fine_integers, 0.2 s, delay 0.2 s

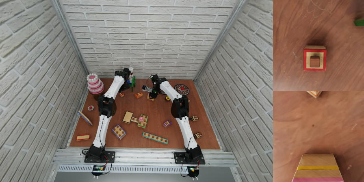R 492 -75 33, 10 24 -97, 93 -37 1, 31. L 506 188 105, 22 14 -96, 58 -82 1, 55. Camera -115 67 889, 62 0 -79, 1 -100 1
49239,-7540,3348,-24710,-16721,-3289,3078,50588,18827,10463,-29020,-9230,-4002,5467

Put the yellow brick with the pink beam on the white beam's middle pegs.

49057,-7626,4438,-24718,-16642,-3179,0,50588,18824,10461,-29020,-9212,-3989,5380
